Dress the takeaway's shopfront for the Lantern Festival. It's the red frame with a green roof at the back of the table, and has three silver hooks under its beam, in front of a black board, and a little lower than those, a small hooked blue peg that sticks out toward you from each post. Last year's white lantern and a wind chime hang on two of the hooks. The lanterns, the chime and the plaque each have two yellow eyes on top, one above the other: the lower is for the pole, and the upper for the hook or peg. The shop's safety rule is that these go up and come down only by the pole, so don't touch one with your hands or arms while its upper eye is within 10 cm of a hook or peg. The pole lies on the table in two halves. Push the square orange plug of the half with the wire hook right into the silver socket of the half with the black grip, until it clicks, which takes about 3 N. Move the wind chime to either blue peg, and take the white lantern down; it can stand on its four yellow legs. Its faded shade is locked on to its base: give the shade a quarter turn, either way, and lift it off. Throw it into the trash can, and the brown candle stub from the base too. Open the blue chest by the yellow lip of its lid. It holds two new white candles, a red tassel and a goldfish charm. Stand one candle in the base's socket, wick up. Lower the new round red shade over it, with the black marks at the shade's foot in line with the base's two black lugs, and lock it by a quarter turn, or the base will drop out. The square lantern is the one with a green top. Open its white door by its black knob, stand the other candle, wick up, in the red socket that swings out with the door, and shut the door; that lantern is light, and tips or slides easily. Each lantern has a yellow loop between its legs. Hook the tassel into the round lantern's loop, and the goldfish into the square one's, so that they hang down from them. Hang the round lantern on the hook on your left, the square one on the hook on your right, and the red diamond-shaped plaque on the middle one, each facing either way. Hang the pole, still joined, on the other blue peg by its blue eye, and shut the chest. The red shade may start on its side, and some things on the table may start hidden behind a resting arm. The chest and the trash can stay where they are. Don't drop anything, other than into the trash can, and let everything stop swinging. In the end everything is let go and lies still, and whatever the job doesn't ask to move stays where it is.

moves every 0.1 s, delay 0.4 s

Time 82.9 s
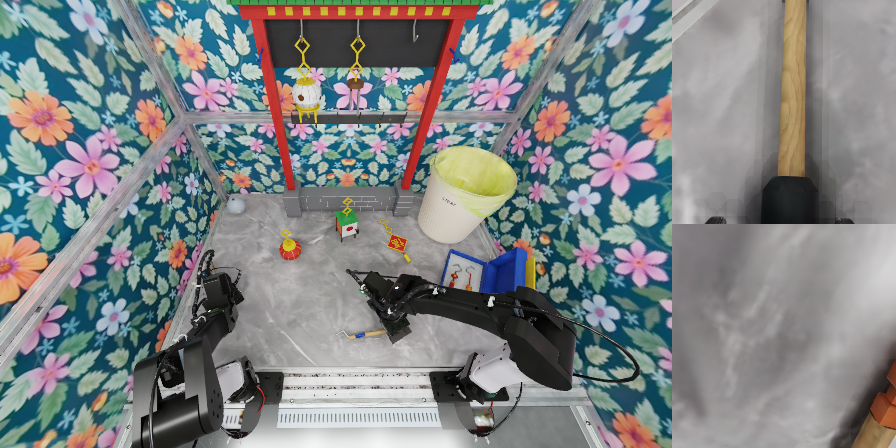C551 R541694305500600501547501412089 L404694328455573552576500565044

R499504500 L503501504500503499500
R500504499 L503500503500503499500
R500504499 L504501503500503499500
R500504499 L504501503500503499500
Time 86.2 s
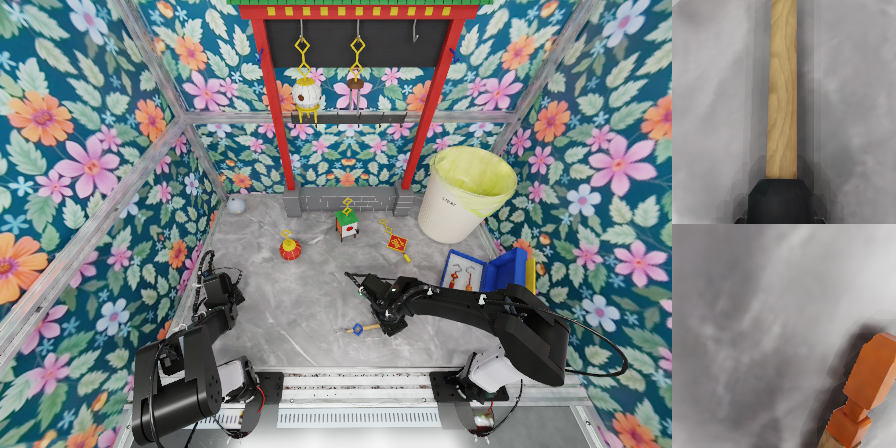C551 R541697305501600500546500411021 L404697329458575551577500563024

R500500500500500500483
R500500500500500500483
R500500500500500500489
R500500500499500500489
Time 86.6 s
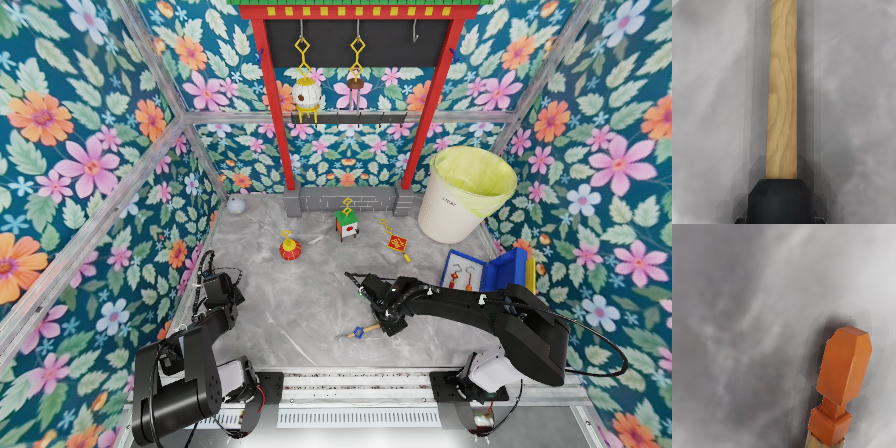C551 R541697305501600500546500411016 L404697328458575551577500563024

R500500500500500500489
hold
hold
hold
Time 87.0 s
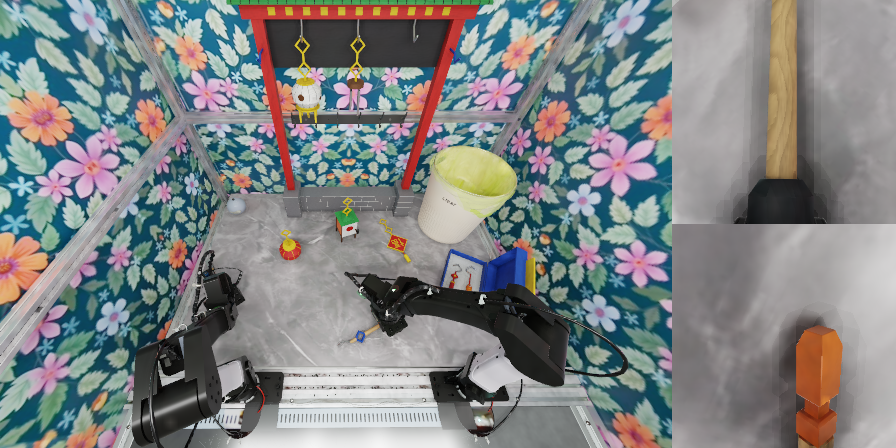C551 R541697305501600500546500411011 L404697328458575551577500563024

hold
R501490502 L503496495496501499490
R502481505500501500490 L507492489492502498490
R499465512502488500490 L517476487493510499490
R495452518505475502490 L526464487496519501490
R484448531514456506490 L540459485500530503490
R477450540521443509490 L550461483502539505490
R473455544526435508490 L557466482501543506490
R469456548529432507490 L559469481501545506490
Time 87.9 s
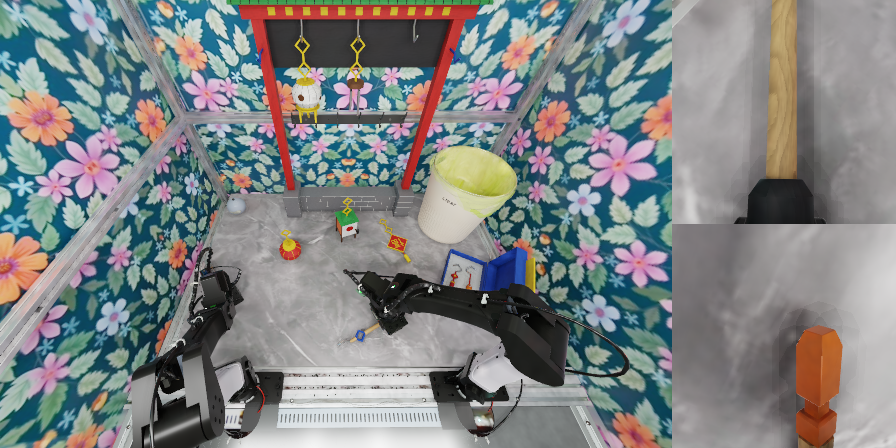C551 R539693307501600500551500414011 L406691327459576551579501561024

R467454551533432505490 L558467484502544507490
R465451554537433504490 L556464486504544508490
R466449554542435502490 L554465491504543511490
R467447555545437500490 L552466494505542512490
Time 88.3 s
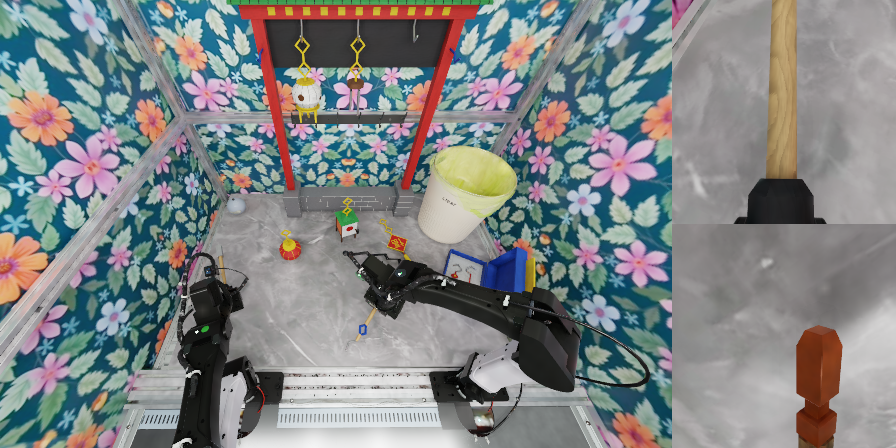C551 R533681316491599513586515450011 L417673322471566569594505535024

R469445555549439496490 L550469500505541515490
R469441556552441495490 L548471503506540516490
R471441555555444492490 L548476510505540518490
R473440554558447489490 L547481514504539519490
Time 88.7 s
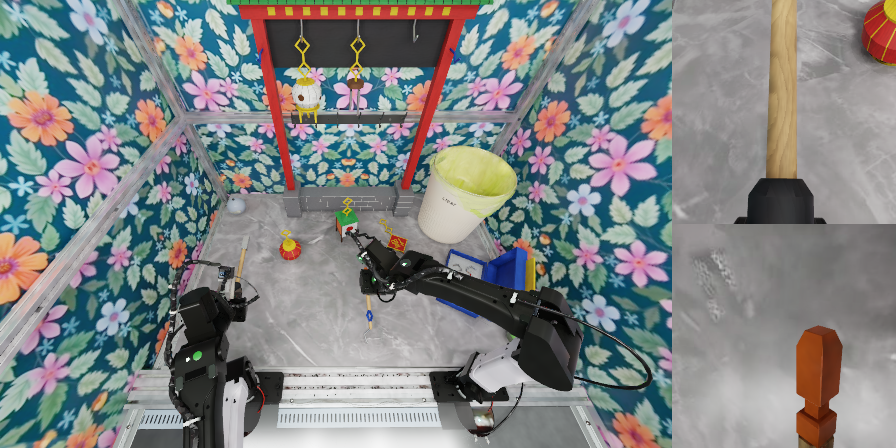C551 R525673329476593528597521516011 L430660318492559580599515498024

R476441551560450486490 L547487518503538519490
R479444548561453483490 L544489519504536519490
R484449544560459480490 L534487517505528514490
R488453540559463479490 L526486515505520509490
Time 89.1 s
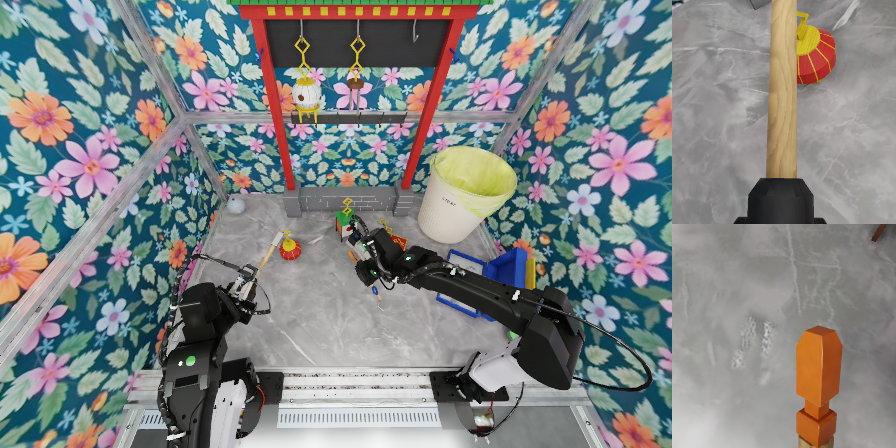C551 R519665343462581545572496569011 L443652319514557581587532463024

R490454537559467477490 L516487510506512505490
R492455535560470476490 L510489507506507502490
R491459530557474476490 L507491506505505501490
R491462526554477478490 L505491506504504500490
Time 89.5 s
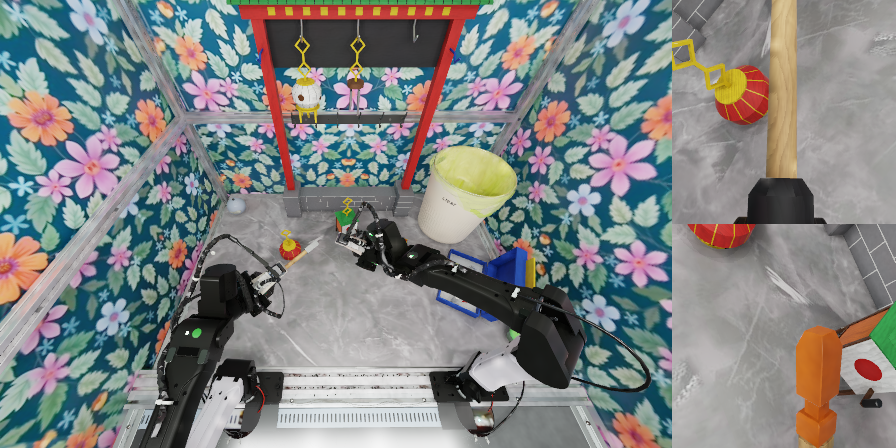C551 R514655355450562561531447579011 L456651322531563571563542435024

R483469513541483485490 L506491505504503499490
R477475501529488491490 L506491505504503499490
R474479492518492498490 L505493505503503499490
R472482486511494502490 L504495503502502499490
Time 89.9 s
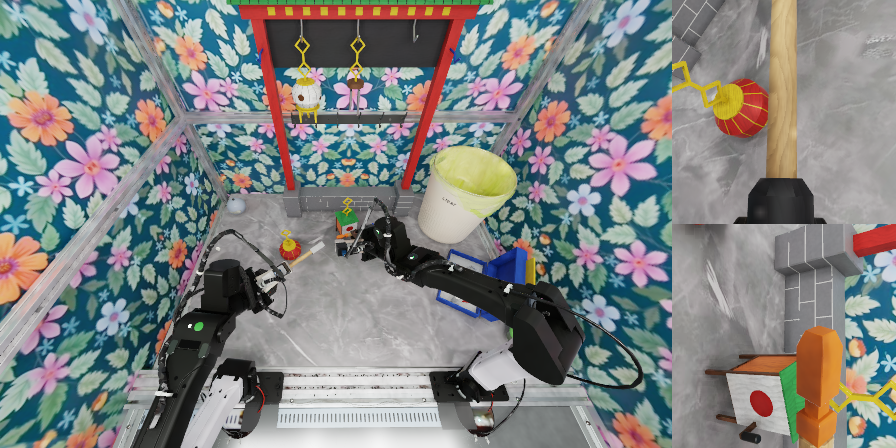C551 R513650363445544571493413548011 L457650323533563570558545432024

R481484491507496504490 L504497502
R491485497506498504490 L503499500
R497485503506499505490 L503500499
R498484503506500505490 L502500499
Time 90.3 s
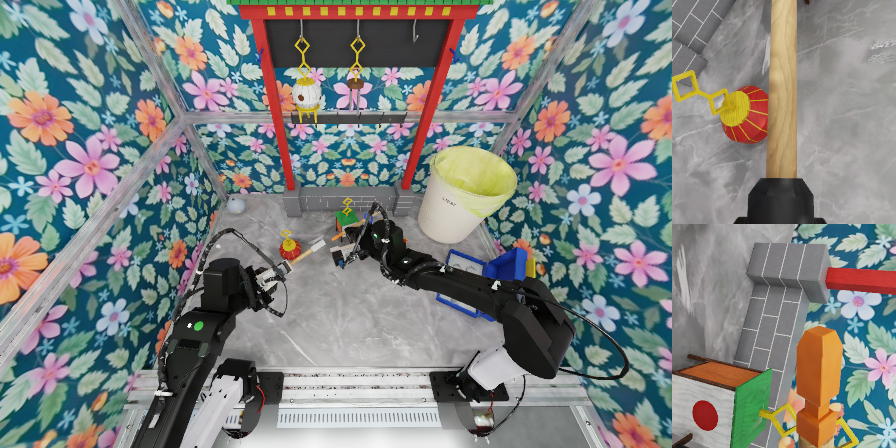C551 R508648363441535572476406526011 L458649325533562571557547433024

R498485503505499505490
R498485503505499505490
R498486502505499504490
R498489501504499503490
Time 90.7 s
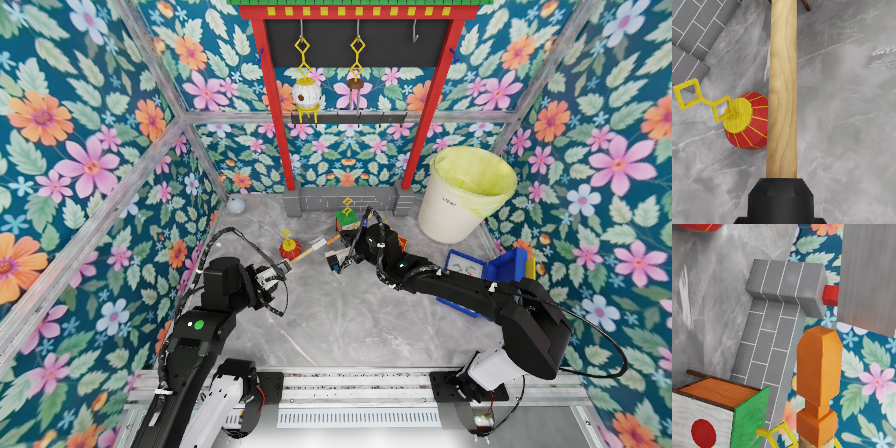C551 R505648361439535572475406524011 L458648325534561572556548433024

R499492501502499502490
R500495500
R499497499
R499497499
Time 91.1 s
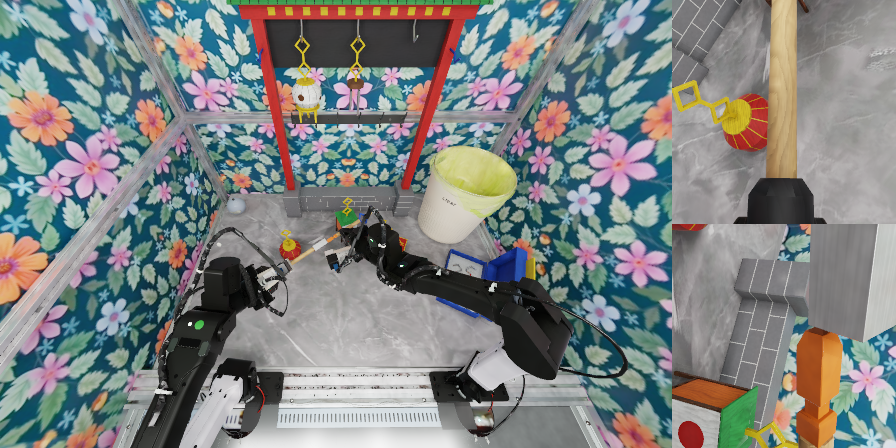C551 R505646361439531573477405521011 L459648325535561572556548432024

R499498499
R500498499
R500498500
R500498500
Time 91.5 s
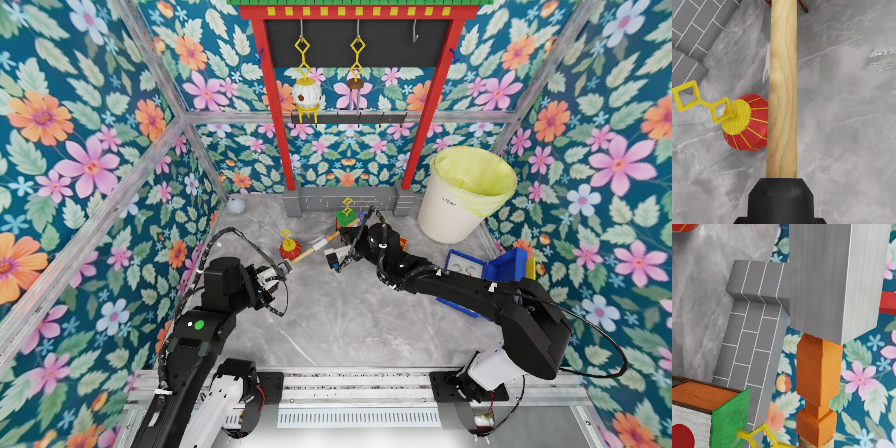C551 R504645361438529573478404520011 L459648325535561571556547432024

R500498500
R500498500
hold
R500498500
R500498500
R503497502500501500490
R505496503501502501490
R508495504
R509494505
R508494505
R505494502
R503495500
R502495500
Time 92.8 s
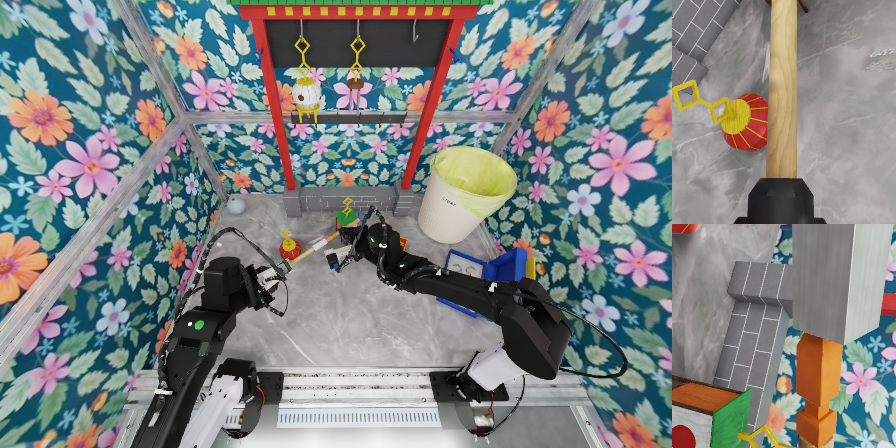C551 R504645362438530573478405520011 L459648325535561571557547432024

R502496500
R502495500
R502496500
R502497500
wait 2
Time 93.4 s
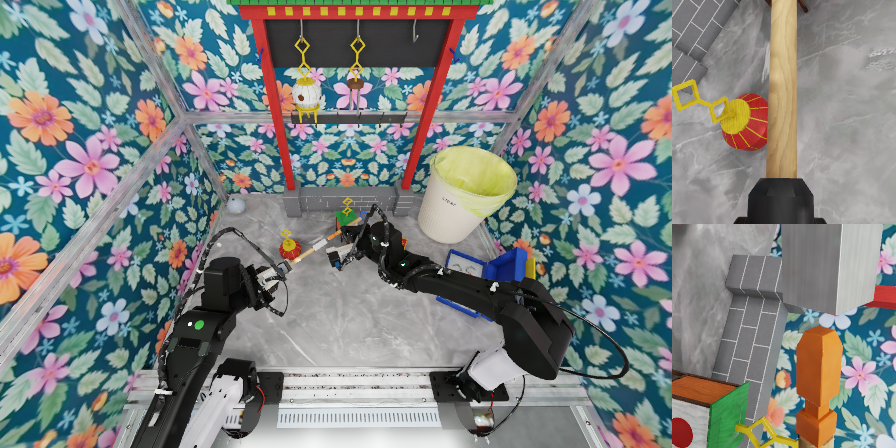C551 R506644362438529573479404520011 L459648325535561571557547432024

R501502501
R500502500
R500502500
R500502500
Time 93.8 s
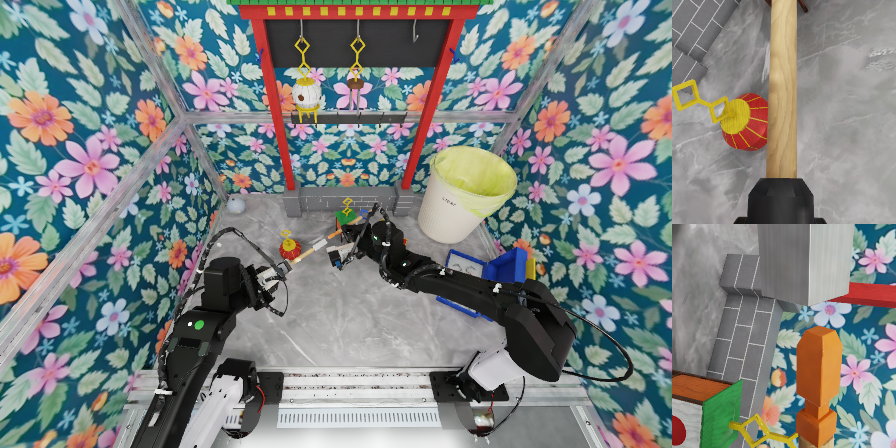C551 R506643362438528573479404519011 L459648325535561571557547432024

R500502500
R500502500
R500502500
hold
R499504499499499500490
R497506499499497500490
R497505499
R498504500
R495503498
R492504496499498500490
R491504496
R490504496499498499490
R488504494499497499490
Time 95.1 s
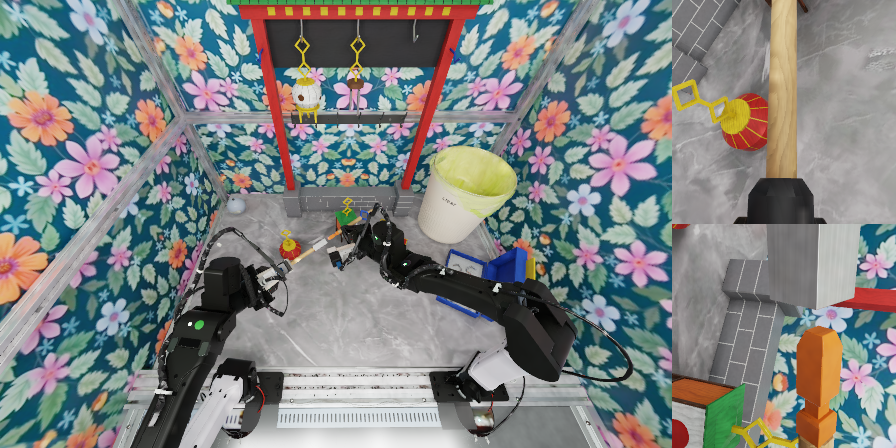C551 R506643362437528572479404520011 L459648325535561571557547432024

R488504494499497500490
R487504494499497500490
R487504495499497499490
R488504496
R489504497
R489504497
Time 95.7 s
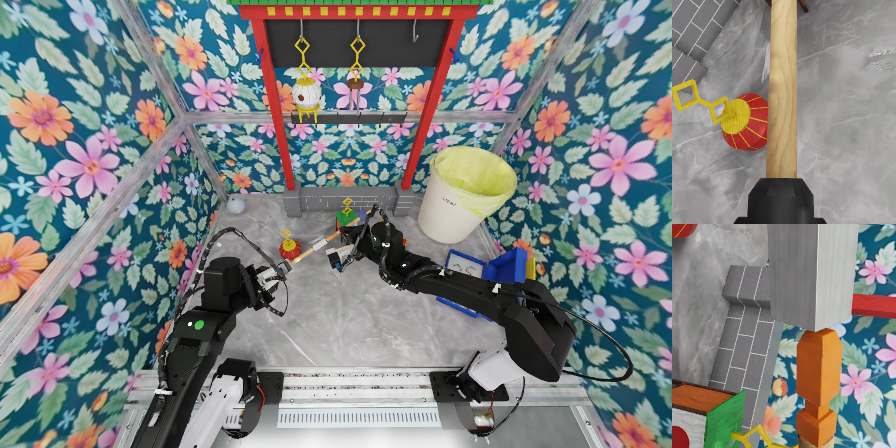C551 R504643361436528571479404519011 L459648325535561571557547432024

R489504497
R489503497
R491501496
R493500496 L502498500
R495499495 L503498500
R495499496 L503498500
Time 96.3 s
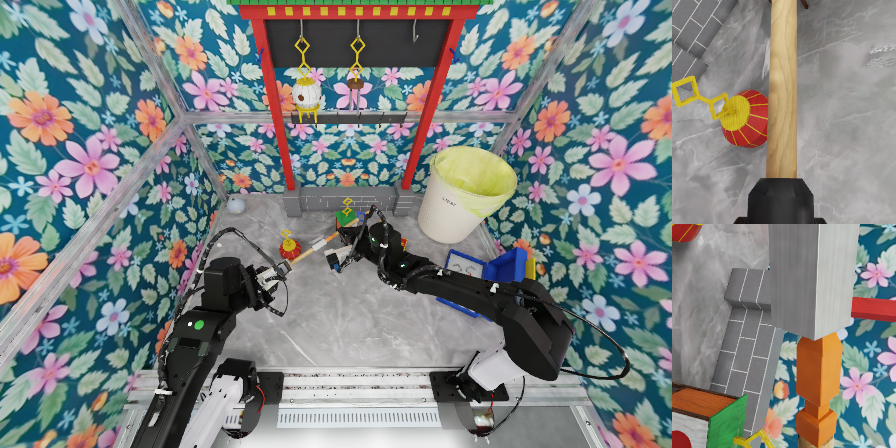C551 R503644361436529571479404520011 L458649325533562571557547433024

R495499496 L503498500
R495500496 L503498500
R495500496 L503498500
R496500496 L503499500
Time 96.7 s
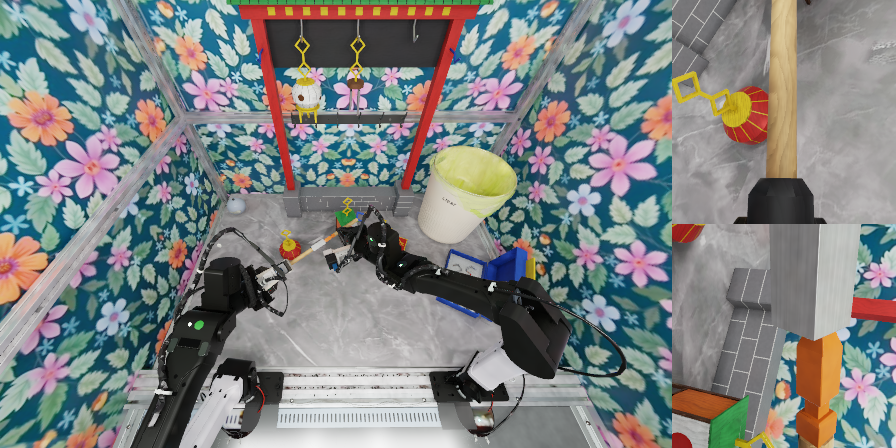C551 R503645361436530571478405520011 L458649325533562571557547433024

R496500496 L503499501
R496500496 L503498501
R496500497 L503498501
R497500497 L503498501
R497500497 L503498501
R497500497 L503498501
R497500497 L503498501
R497500497 L503498501
R497500497 L503498501
R497500497 L503498501
R497500497 L503498501
R497500497 L503498501
R499501500500499501490 L503498501
R501502502 L503498501
R502503504500499502490 L503498501
R504503506500500503490 L503498501
R505504507500500503490 L503498501
R505504506 L503498501
R505504505 L503499500
R505505504 L503499499
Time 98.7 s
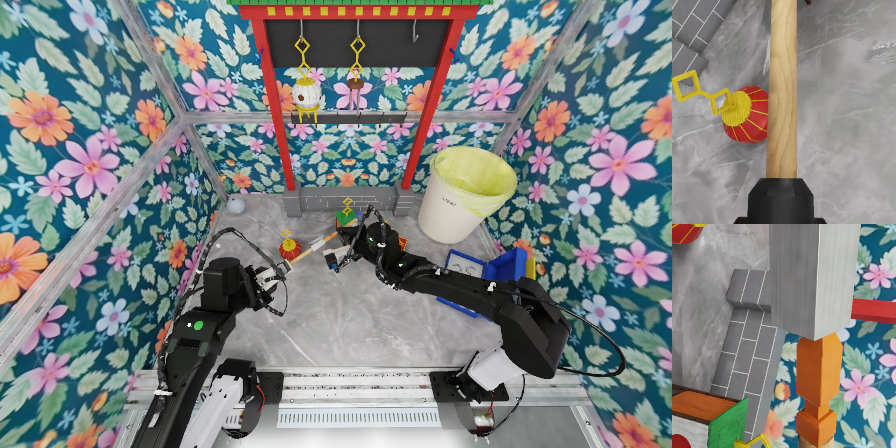C551 R502645361436529571478404520011 L458649325533562571557547433024

R505506504 L503500499
R505506504 L503500499
R505506504 L503500499
R505506503 L503500498
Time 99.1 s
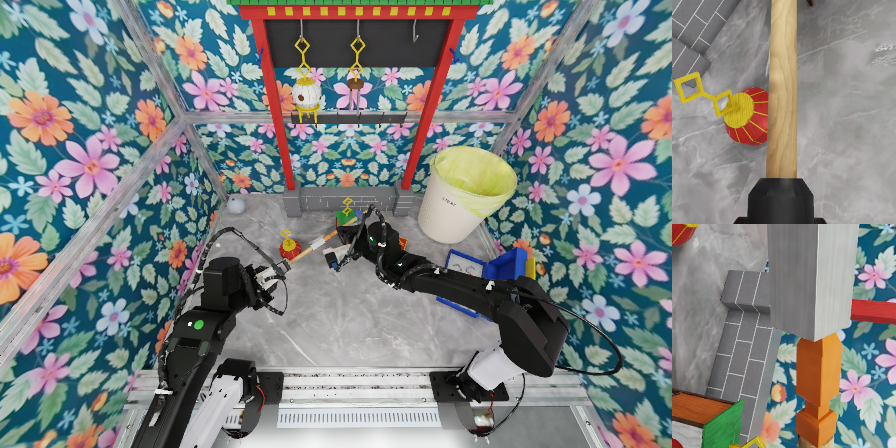C551 R502644362435528571479404519011 L458648325533561572558547433024

R508505505499503500490 L499502498
R513506509499506499490 L497504497
R513506510499507498490 L497504497
R512505510499506498490 L497504497
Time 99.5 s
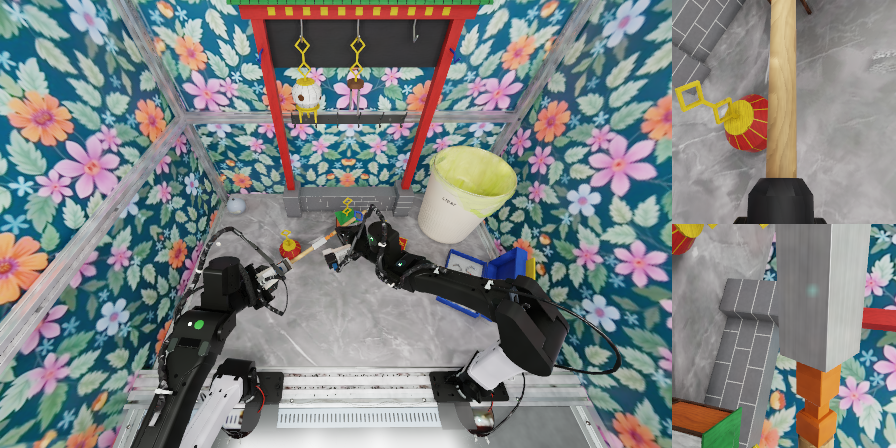C551 R501644360432527568481404518011 L459648325535560572557547433024

R511505509499506498490 L497504498
R510504507499505498490 L497504498
R509504507499505498490 L497504498
R508504507500505498490 L497504498
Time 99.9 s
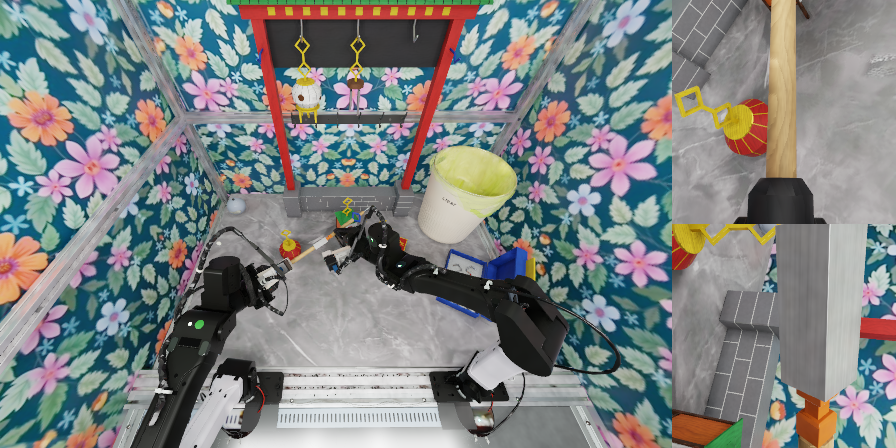C551 R500644360430526567482403519011 L459647326536560572556548433024

R508503506500505498490 L497504498
R508503506500504498490 L497504499
R507502506500504498490 L497504499
R504500503 L497503499
R501498502 L497502500
R500498501 L497502500
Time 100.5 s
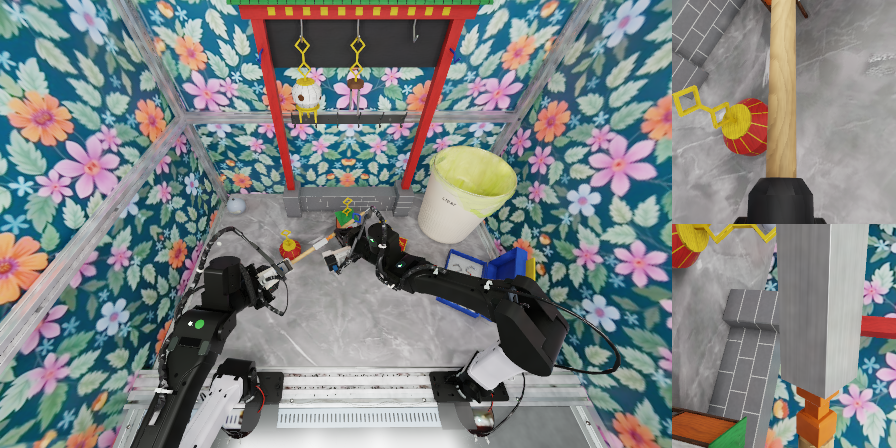C551 R501645360431527567481404520011 L459648325536560571556547432024

R500497501 L497502500
R496496498 L497501501
R492495494501495502490 L494500503501497501490
R491495493501495502490 L494500503501497501490
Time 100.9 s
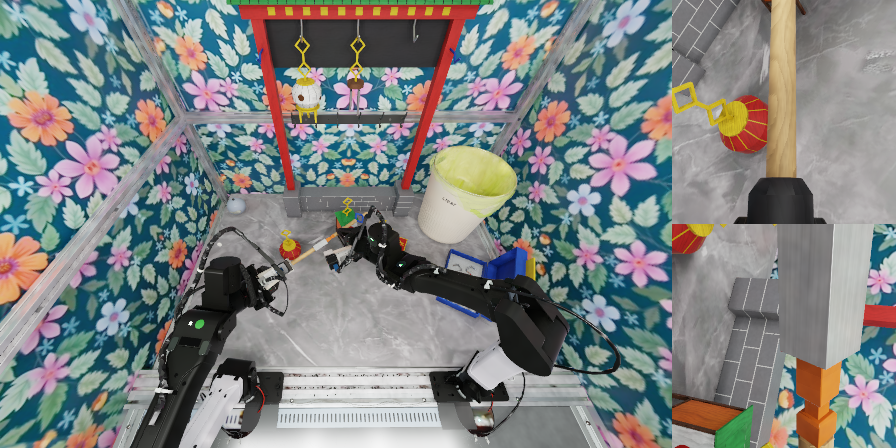C551 R503646361434529570480404521011 L459648325536561571556546432024

R492495494501496502490 L494500503501497501490
R494495496501496502490 L496501503
R496495497501497501490 L496501503
R497495498 L496501503
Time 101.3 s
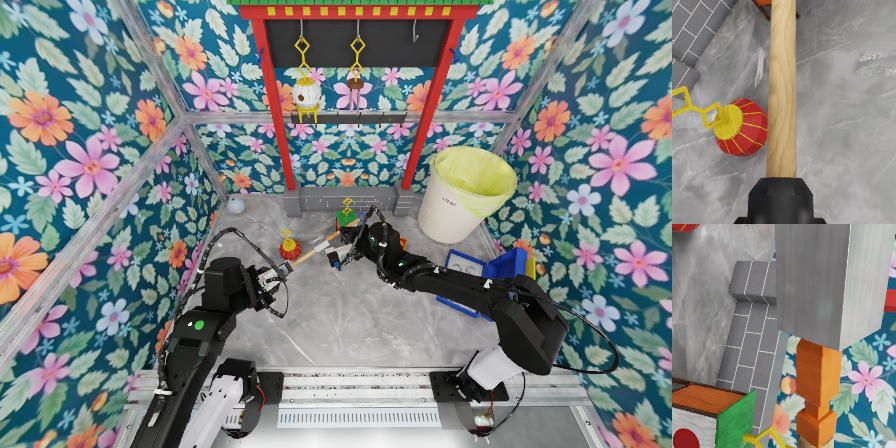C551 R504647363437529572480404522011 L460648324537561570555546431024

R498495499 L496501502
R499496500 L497501502
R499496500 L499501501
R499496500
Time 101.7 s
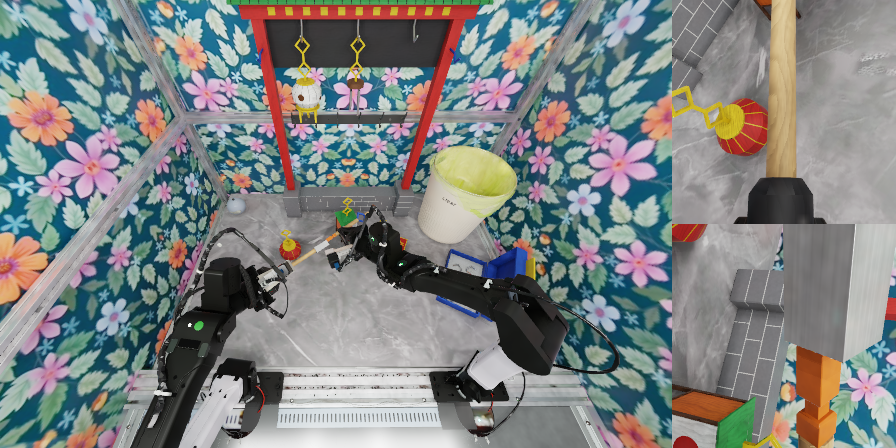C551 R504647362435529570480404521011 L460648324537561571556547431024

R500497500
R500497500
R500497500
R500497500
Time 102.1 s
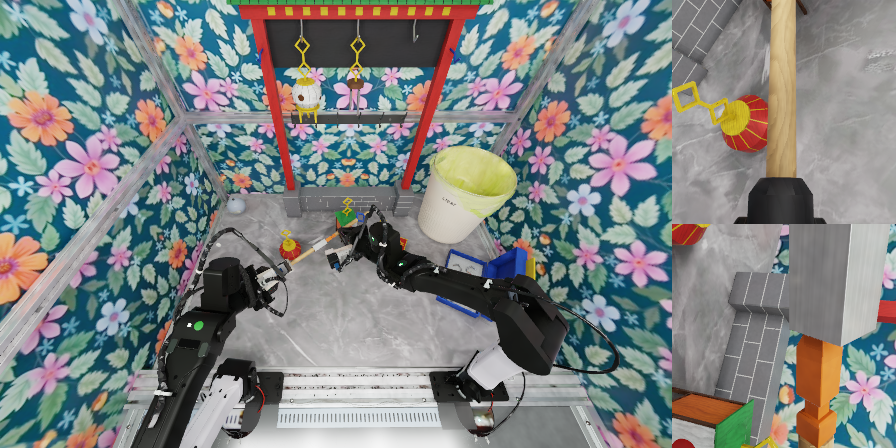C551 R503646362434529570480404521011 L459648325535560571556547432024

R497497498
R494498496
R494497496
R494498496
R495498497
R494499496
R494499496
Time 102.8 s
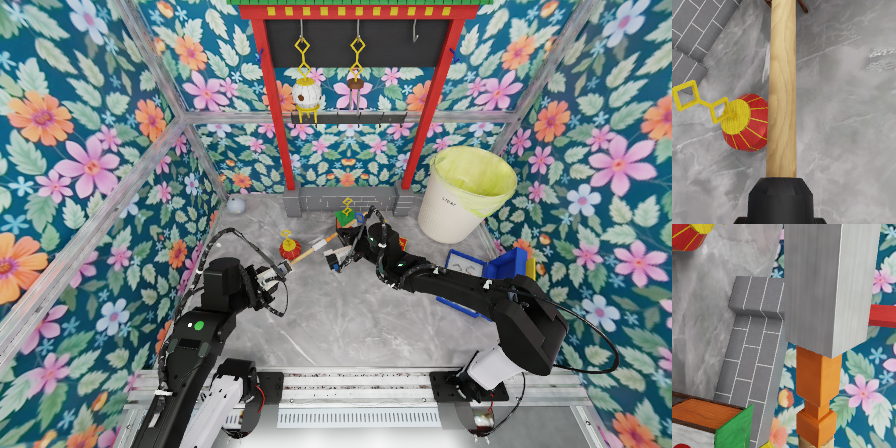C551 R502646361434529569480404520011 L459648325535561571556547432024

R496499498
R497499498
R497499499
R497500499
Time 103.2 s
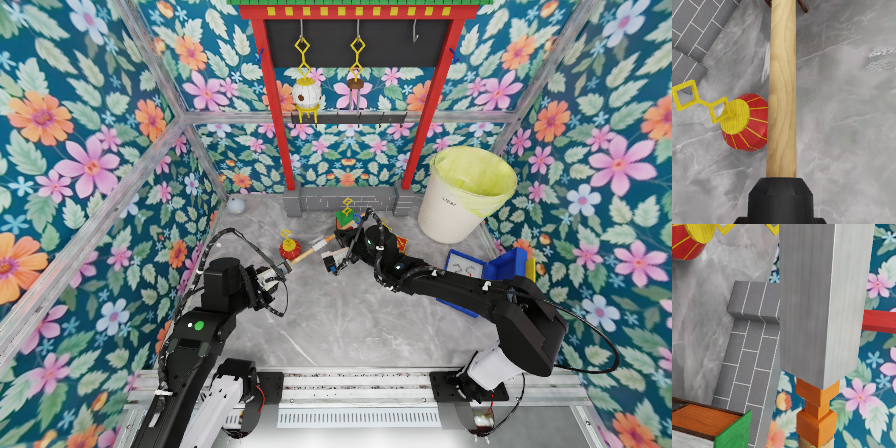C551 R500646359434528570479404520011 L459648325535561571556547432024

R497499499
R497499499
R497500499
R497500499
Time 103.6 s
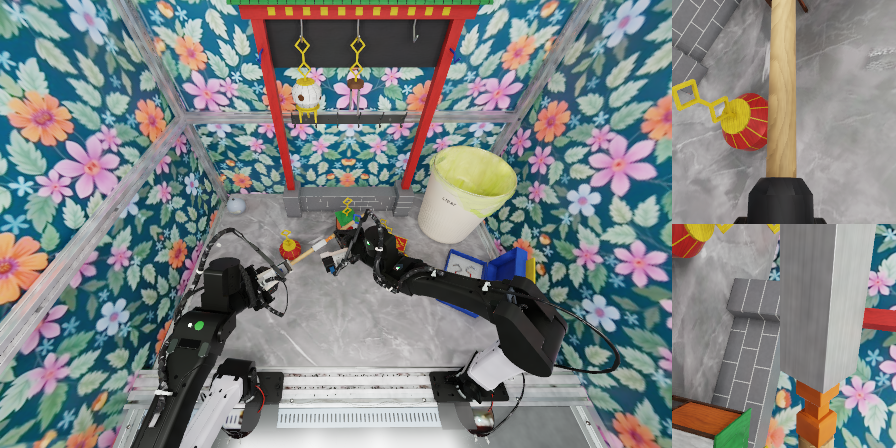C551 R500646359435528570479404519011 L459648325535561572556547432024

R497500499
R497501498
R497501498
R498501498
R498501498
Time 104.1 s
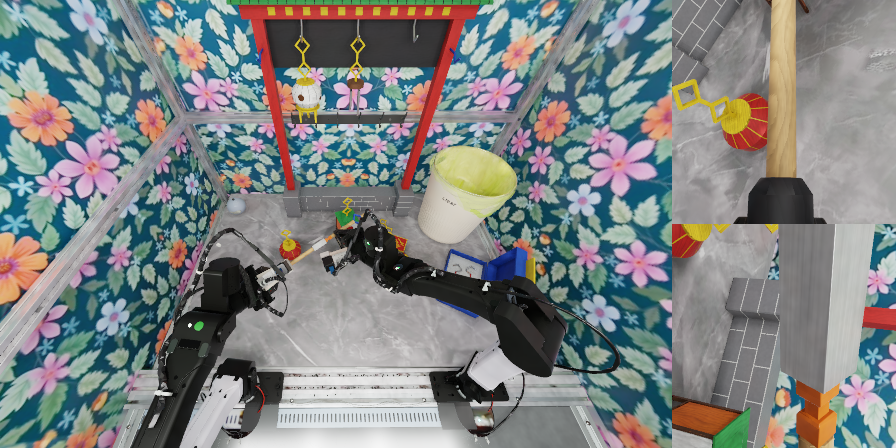C551 R500646359435528571480404520011 L459648325535560572557547433024

R497501497
R496501497
R493501495
R492501493
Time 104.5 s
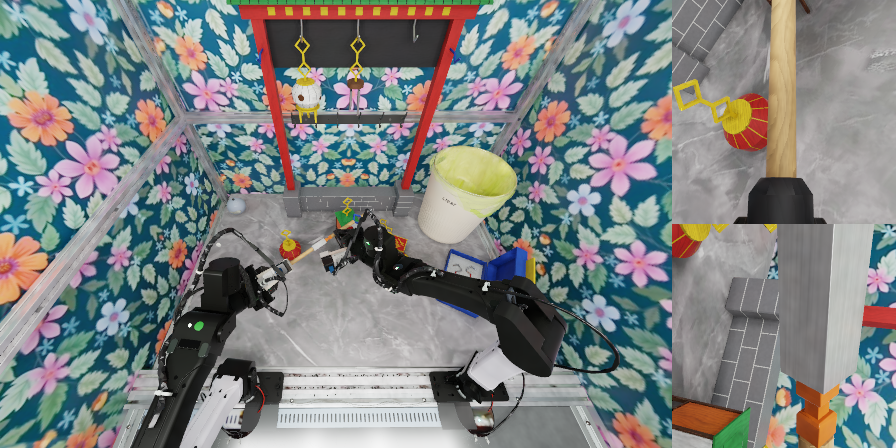C551 R500646359435528571480404520011 L459648325535560572557547433024

R492501493
R494501495
R497500498
R497500498
R497500498
R500500500
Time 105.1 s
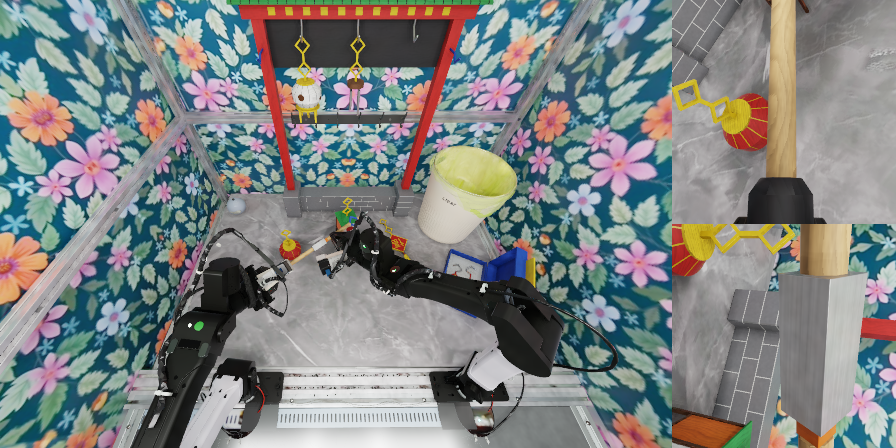C551 R497646357434528570480404520011 L459648325535560572557547433024

R498500499
R496500497
R497500498
R497500498
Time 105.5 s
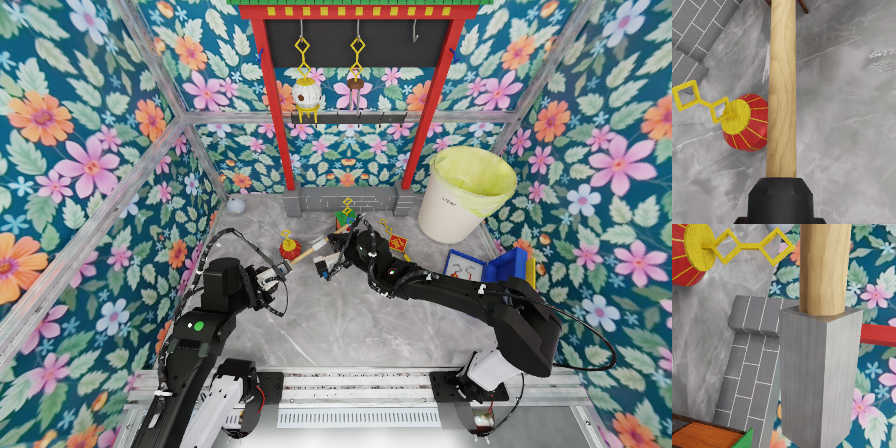C551 R495646356434528569480404520011 L459648325535560572557547433024

R497500498
R497500498
R497500497
R498499497
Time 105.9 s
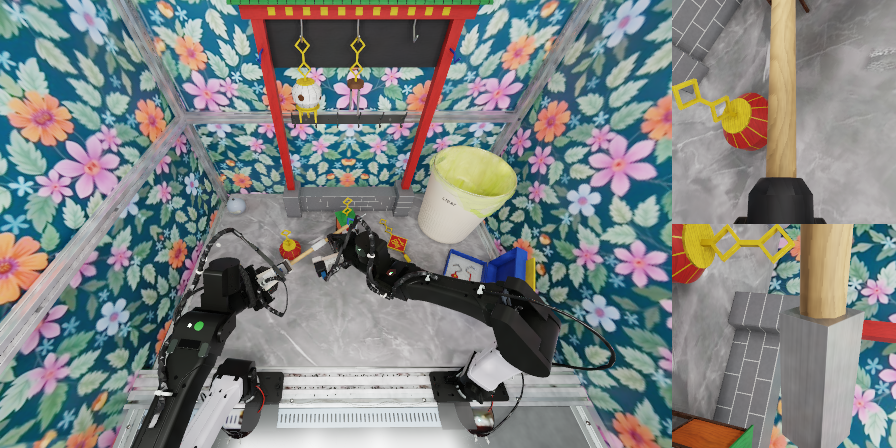C551 R495646356435528571480404520011 L459648325535560572557547433024

R498499497
R498499498
R498499498
R498499498
R498499498
R498499498
R498499498
R498499498
R498499498
R498499498
R498499498500498501523
R498499498500498501523
R499499499500499501519
R510501510501505500500 L499498501
R515502515501507499500 L498498501
R515502515501507499500 L498498501
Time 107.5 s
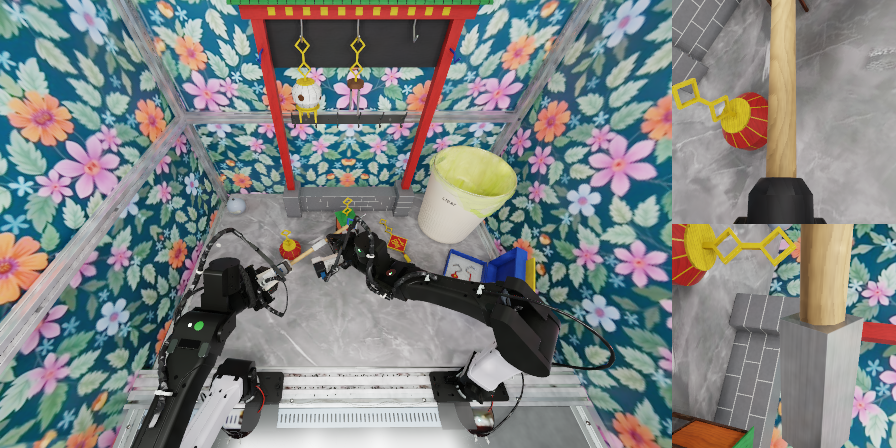C551 R493646354433528569480404520023 L459648325535561571557547432024

R513502513501506499500 L498498500
R509503508500505499500 L498499500
R505503503 L498499500
R502504500 L498500500
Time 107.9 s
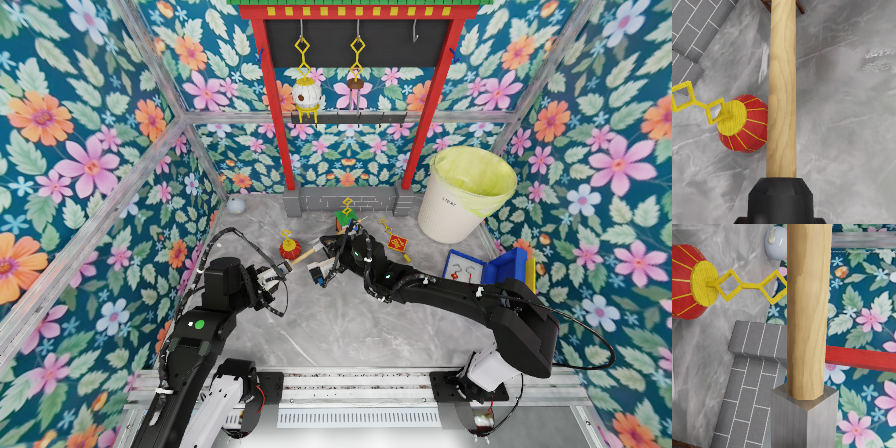C551 R491645351430528566480404519033 L459649325536561571556546432024

R501504499
R500504498
R500504498 L498499501
R500504498 L498499501
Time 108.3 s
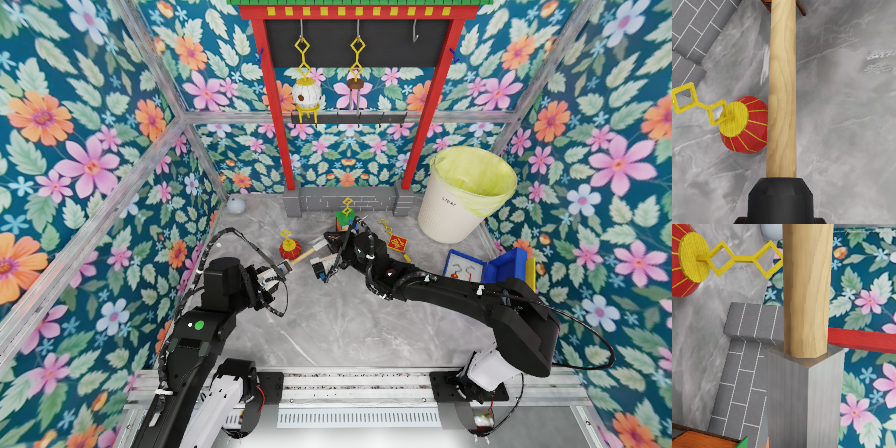C551 R493645354433527569481404519033 L459648325536560571556547432024

R500504498
R500504498
R500504498
R500503498
R499502499
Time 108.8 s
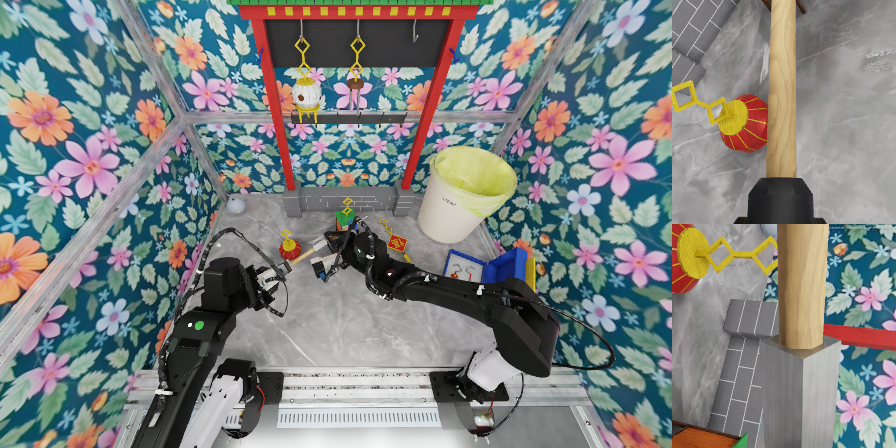C551 R494645355434527570481404519033 L459648325535561571556547432024

hold
hold
R506500494
R512499488499500499500
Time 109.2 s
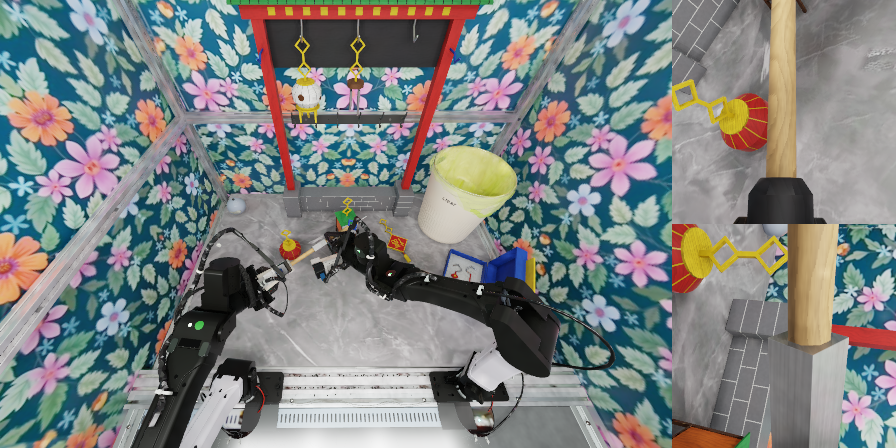C551 R494645354434527570481404519033 L459648325535561571556547432024

R523497479497502499500
R532486472497504501500
R541491481490512505500 L501492502500494496490
R545501491483520507500 L501487504499488493490
R548517502475528508500 L510468505500482486490
R553531506470533507500 L517454506501477480490
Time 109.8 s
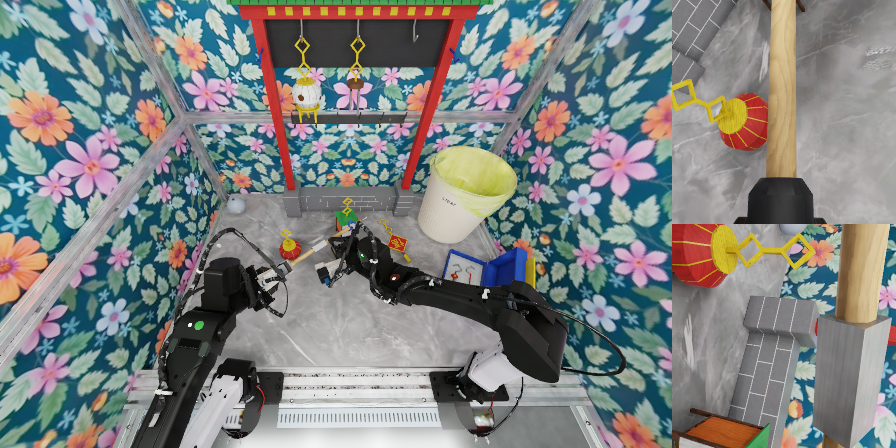C551 R498648351435531569478405523033 L459649324535561571556547432024

R557535508467536507500 L524441507502475475490
R559531508467537508500 L525437508502473473490
R556523508468538510500 L525439509501472473490
R553516507470538511500 L524440509500472473490
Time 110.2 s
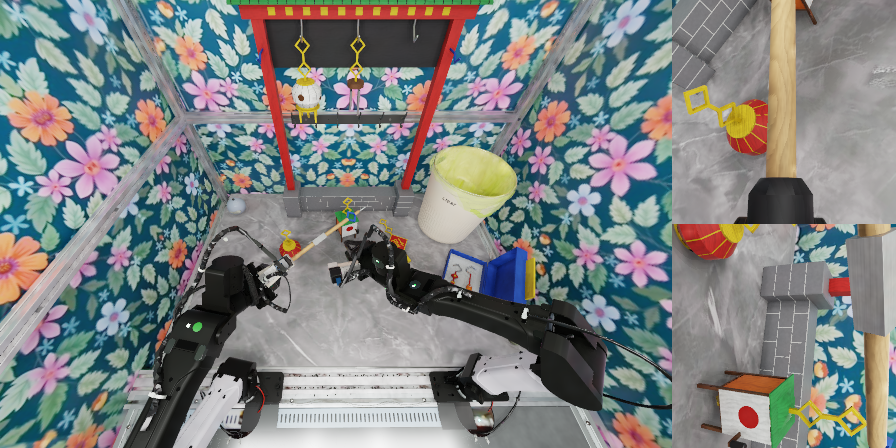C551 R510647347445538574490409540033 L462642325534558574564544437024

R551517506470537510500 L524441509500473474490
R550524504468536509500 L524440509501474475490
R549530503466535508500 L523446509501477478490
R547531500465534509500 L523453510501479482490
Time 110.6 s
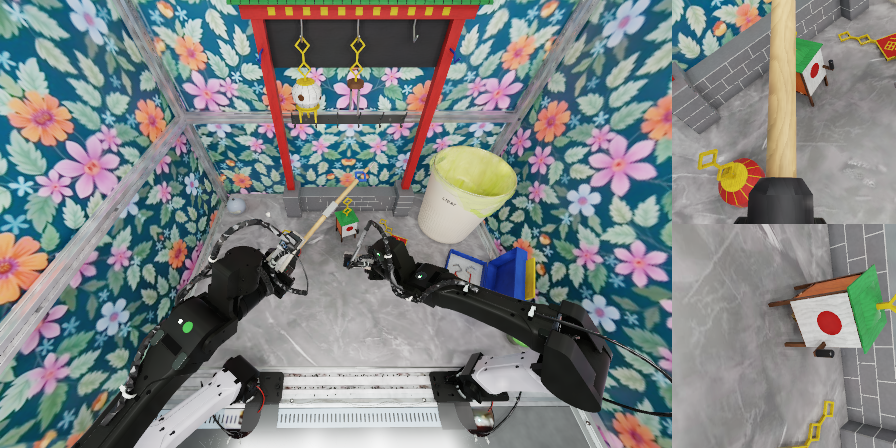C551 R527658351469560573515427567033 L476619325537545581581527448024

R546528499465534510500 L515469519500481488490
R544525498465534510500 L510479527500483494490
R543524497466533510500 L504495531499485499490
R542524496466533510500 L501503531498487502490
